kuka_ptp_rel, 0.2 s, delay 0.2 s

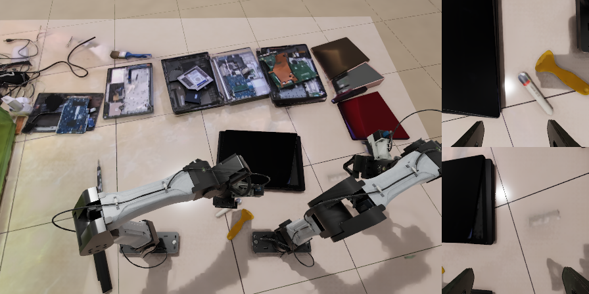R joints -64 93 89 -83 -26 -56, 198 -459 207, 42 16 -89, -7 -97 -21, 85. L joints -64 82 66 -53 0 32, 138 -60 156, 15 -33 -93, -98 8 -18, 63. Camera -90 -26 904, 47 0 -88, 0 -100 -1

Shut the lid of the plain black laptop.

R: GRIP(85.0)
L: PTP_REL {A1 0.02, A2 0.14, A3 0.27, A4 -0.24, A5 -0.03, A6 0.03}
L: GRIP(61.8)
